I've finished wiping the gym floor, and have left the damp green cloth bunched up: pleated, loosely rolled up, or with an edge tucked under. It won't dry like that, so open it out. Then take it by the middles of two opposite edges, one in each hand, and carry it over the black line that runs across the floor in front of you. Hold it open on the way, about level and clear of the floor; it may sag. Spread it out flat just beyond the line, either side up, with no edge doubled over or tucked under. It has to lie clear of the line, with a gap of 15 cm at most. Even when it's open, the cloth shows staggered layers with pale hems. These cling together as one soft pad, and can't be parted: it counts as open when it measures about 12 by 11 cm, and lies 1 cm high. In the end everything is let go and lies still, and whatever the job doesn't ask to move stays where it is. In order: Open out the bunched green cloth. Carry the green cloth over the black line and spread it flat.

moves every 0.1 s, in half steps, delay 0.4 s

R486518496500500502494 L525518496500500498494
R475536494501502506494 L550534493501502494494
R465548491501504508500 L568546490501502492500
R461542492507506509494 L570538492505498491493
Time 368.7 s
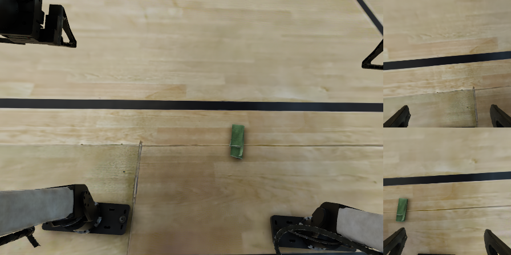C561 R595563319503587550600499495093 L435565327504589545600498494093

R462536496509506509494 L567534498509494491494
R464536499511508510500 L564536502509492491500
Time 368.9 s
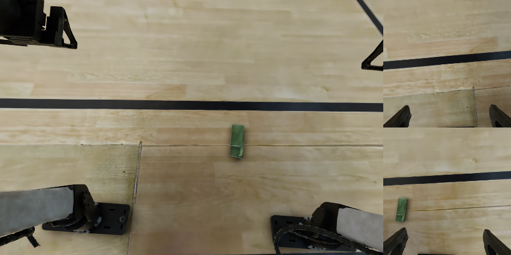C561 R595565319502587549600500495089 L437568327505590543600498494090

R463538503509508509493 L564536503510492489493
R461540502509508509493 L564536505510490489493
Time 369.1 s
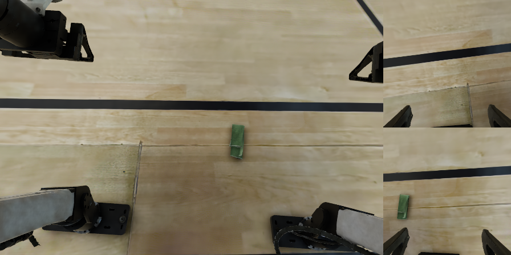C561 R592571318500588547600502495086 L444573325509591540599495490087

R463538503508510511500 L566536506510490489500
R464538501508510511494 L568536504510490489494
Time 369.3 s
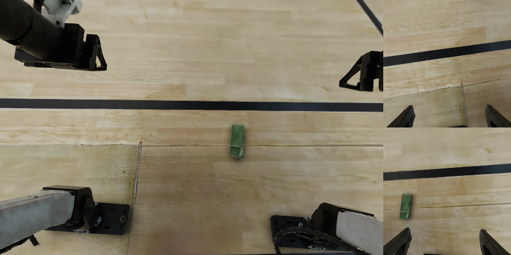C561 R588575316499588547600504495082 L450577323511591540599493489083

R463538503510510512494 L566536506510490489494
R463538503510510512500 L566534506510490487500
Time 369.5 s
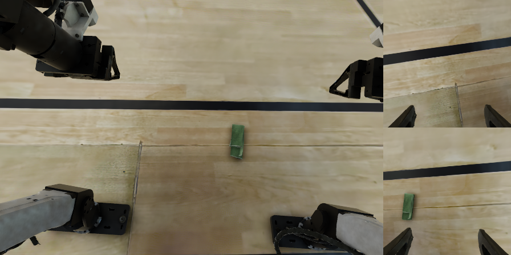C561 R585579316497588547600507495077 L456581322513591539599491488078

R463540503508510511494 L568534508512490488493
R463538503508510511494 L570534506512490488493
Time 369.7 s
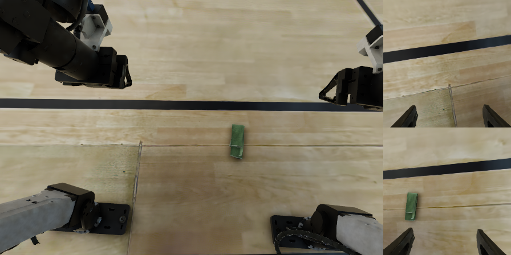C561 R582584315495588547599509494074 L462586321515591539599489487075

R463538505508510511500 L570534508512492488500
R463538503510510512493 L569534510510490485493
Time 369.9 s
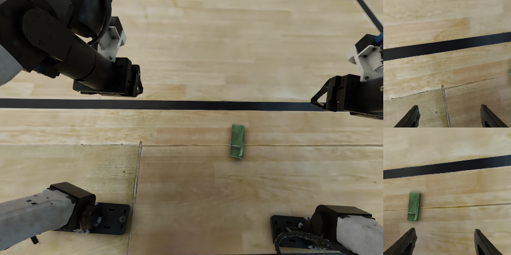C561 R578588314493588548599512493070 L468590320517591538598487487071

R465538505510510512493 L571536511510490487493
R463538505510510512500 L573540509508492487500
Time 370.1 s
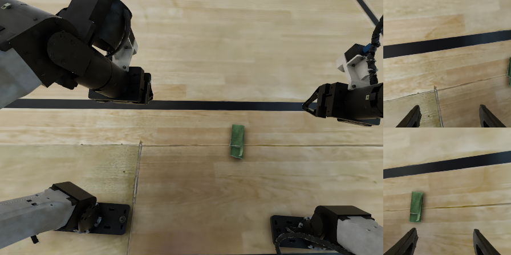C561 R575592313491587548599514492066 L473595318519590538598485487067

R463538507510510512494 L575542509508492487493
R463538507508510511494 L575542509508492485493
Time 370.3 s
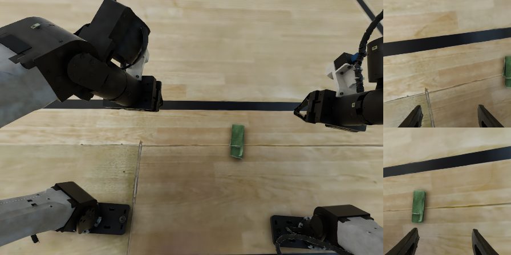C561 R572597312490587548598517491063 L479598317522590539597482486064

R465538507510512512500 L577540510508492485500
R463536507510512512494 L577538510508492485494
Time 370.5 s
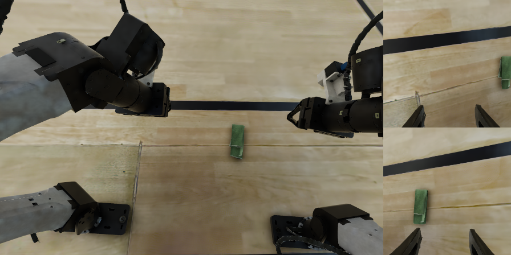C561 R569601311488587549598519490058 L485602316524589539597480486059

R463538507510512514494 L579538510508492485494
R464532509510512514500 L573536509508492485500
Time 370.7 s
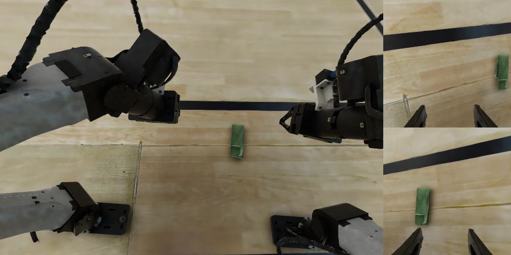C561 R566606310486586549597521490054 L490607315526589538596478485054

R476518513510510512500 L555524512510492489500
R478512513511510510493 L547516513510492489493
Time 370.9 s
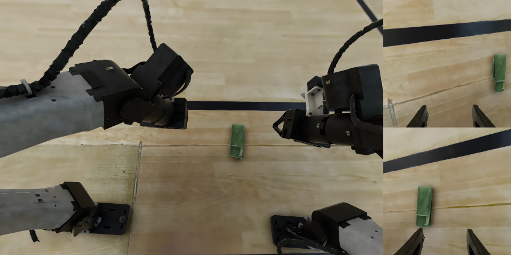C561 R563610310485586549597523489051 L496611314528588538596476485051

R480510511509508507493 L541512512510492489493
R481514507507506507500 L539516510507494491500
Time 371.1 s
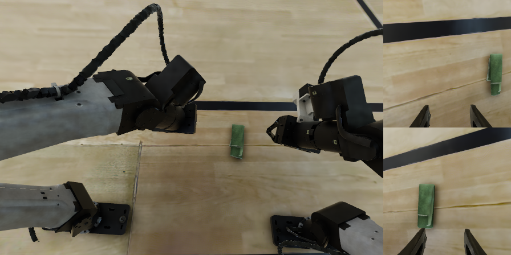C561 R560614309484586549596525488047 L502615314530588538595474485047

R485516506505506505500 L531518507505496495500
R489512508505506505500 L527514508505496495500
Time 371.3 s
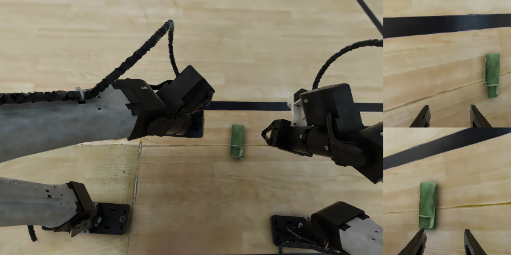C561 R558617308482585550595528487045 L506618313532587538595472485046

R489510506506506503500 L521510507507496497500
R491506507506506503500 L519508507507496497500
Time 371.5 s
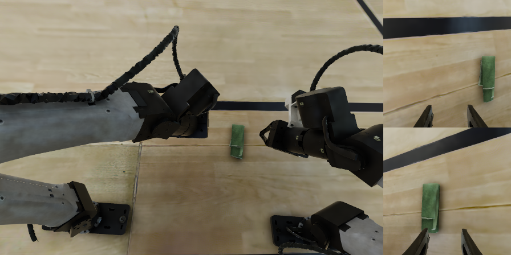C561 R555619308481583552594530487040 L510620313534585539594469485041

R491506507504506503500 L518510505505496497500
R493508507504504503500 L515510506504496499500
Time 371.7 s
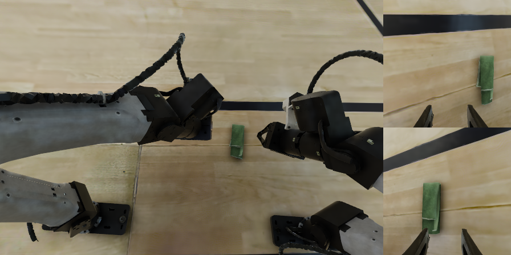C561 R555620308481583552594531486040 L512621313535585539594469485041

R495508505 L516512504504496499500
R497506504 L511508506504496499500
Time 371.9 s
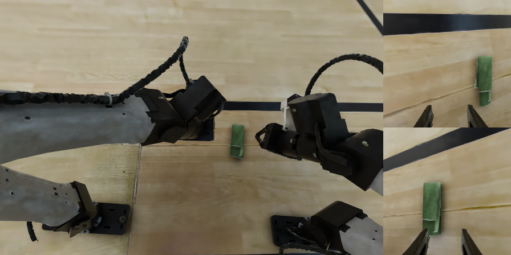C561 R554621308480583552594531486040 L513622313536585539593467485041

R497502504 L507504507504496499500
R499498506 L503500507506496501500
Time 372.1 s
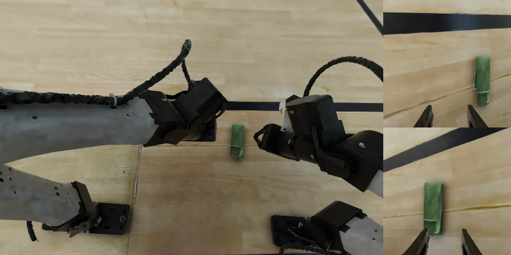C561 R553621308480583553594532485040 L515623313536584540593467485041

R499498504 L501500506504496501500
L499502506
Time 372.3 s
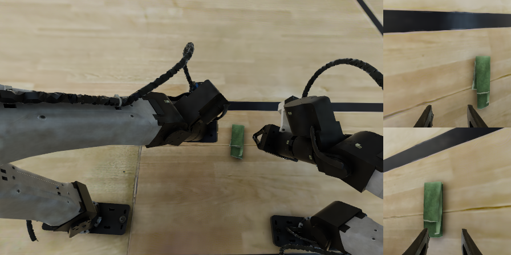C561 R553622308480582553593533485040 L516624313537584539593466485041

L499502506
L499502506
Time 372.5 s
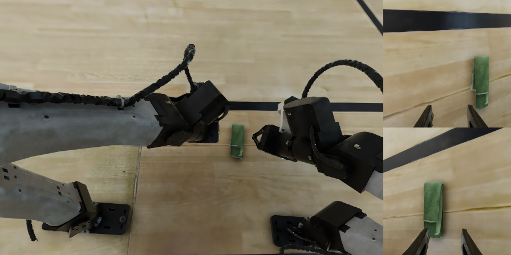C561 R553622309480582553593533485040 L516624313537584540593466485041

L499502504
hold
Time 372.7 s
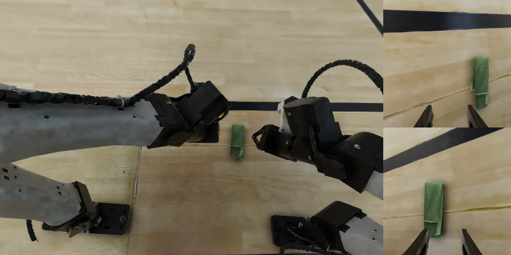C561 R553622309480582553593533485040 L516624313537584540593466485041

hold
hold
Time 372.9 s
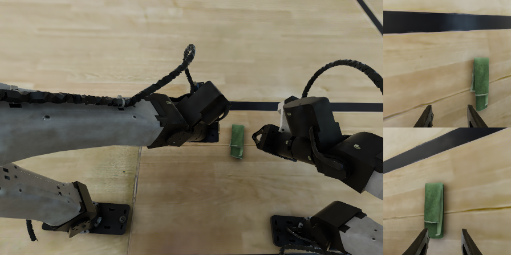C561 R553622309480582554593533485040 L516624314537584541593466486041

hold
R478520511501500506510
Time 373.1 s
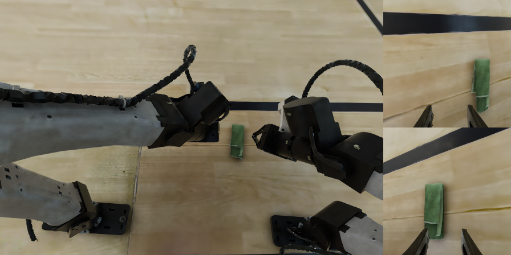C561 R553622309480582554593533485040 L516624314536583542593466486041

R463534521501500510510
R453540527502500512506
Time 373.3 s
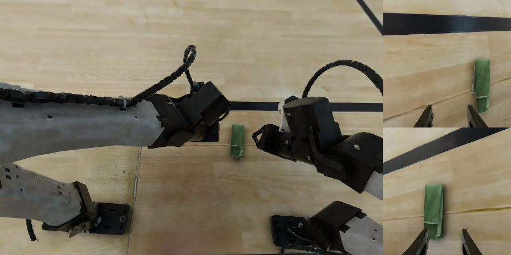C561 R553622309480582554593533484040 L516624314536583542593466486041

R453530531504502515500
R461510531510502516500
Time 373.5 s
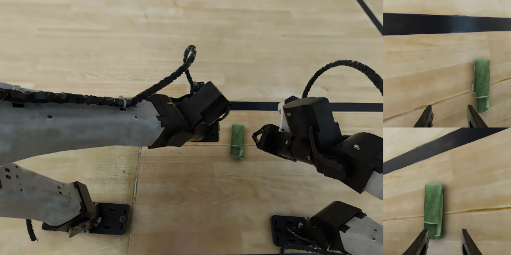C561 R552622309480581555593533484042 L516624314536583542593467486041

R470502526510502514500
R481508517509502509500
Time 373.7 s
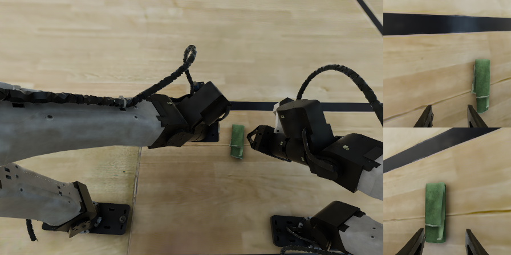C561 R550627310479582553593533484049 L516624314536583542593467486041

R488516510505500507500
R493514507
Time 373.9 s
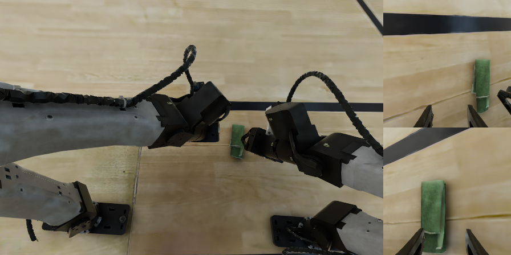C561 R548631311479583552593534483050 L516624314536583542593467486041

R495510507
R495508507
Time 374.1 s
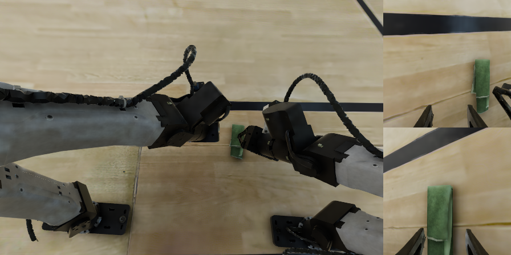C561 R546631312477581554591537484050 L516624314536583542593467486041

R495506505
R497506504
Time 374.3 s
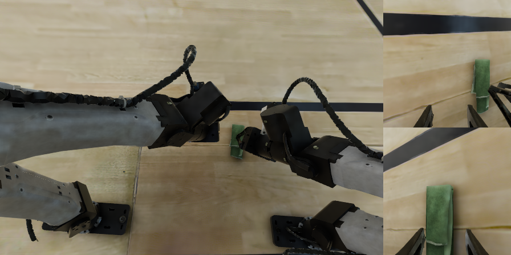C561 R545633313476581554591538484050 L516624314536583542593467486041

R497506506
R497508504
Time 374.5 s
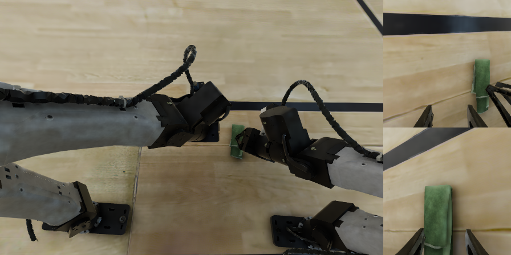C561 R545635313476580555591539484050 L516624314536583542593467486041

R498510502
R498504502
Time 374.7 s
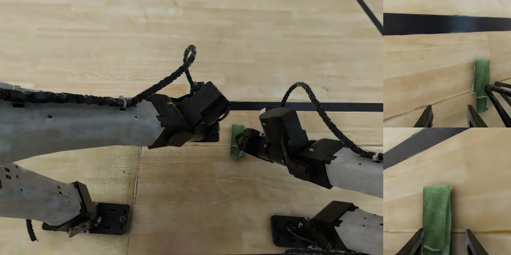C561 R545635313476580555591539484050 L516624314536583542593467486041

hold
hold
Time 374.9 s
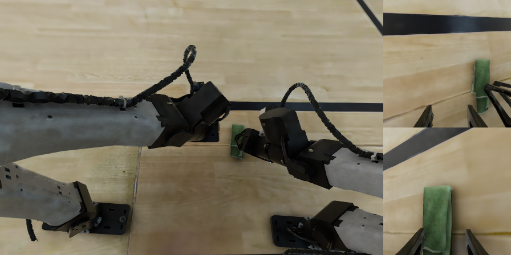C561 R545636313475579555591539484050 L516624314536583542593467486041

hold
hold
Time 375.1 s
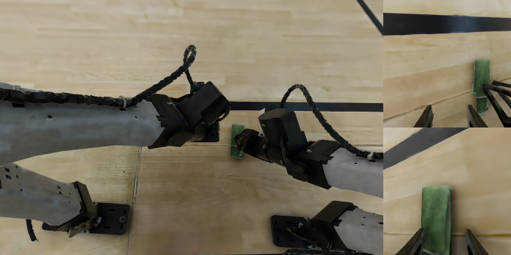C561 R545636313475579556591539485050 L516624314536583542593467486041

hold
R498504498
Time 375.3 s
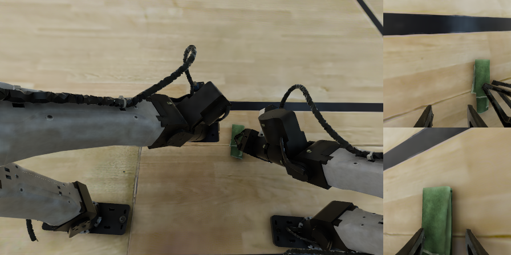C561 R545636313475579556591540485050 L516624314536583542593467486041

R498502498
R498504498
R501504496
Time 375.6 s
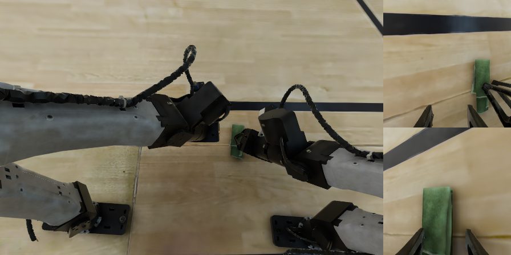C561 R545636314475579556591540485050 L516624314536583542593467486041

R501504496
R501504496
